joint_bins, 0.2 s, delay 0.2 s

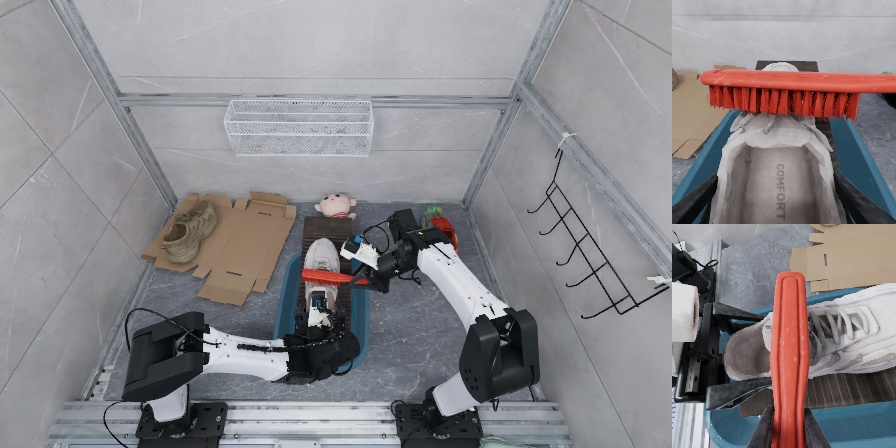R joints 16 88 73 -60 -47 -52, 270 -101 208, -1 75 -66, 96 -18 -22, 19. L joints -77 103 53 4 -71 -44, 246 -20 147, 97 1 -24, 1 -100 1, 77. Camera -129 -52 899, 65 -1 -76, 0 -100 1

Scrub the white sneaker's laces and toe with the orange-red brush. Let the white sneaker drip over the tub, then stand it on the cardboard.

125 144 143 127 128 113 0 128 128 128 128 128 128 99
